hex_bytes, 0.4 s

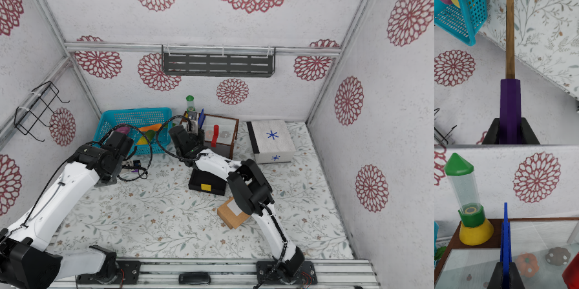R -76 692 673, 19 23 95, 98 2 -20, 5. L -392 646 413, -58 71 39, 17 58 -80, 18. Camera 881, 1 77 64, 100 -2 0

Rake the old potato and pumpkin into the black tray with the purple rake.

80180A804800800800FFF8008008007F67F8802F43
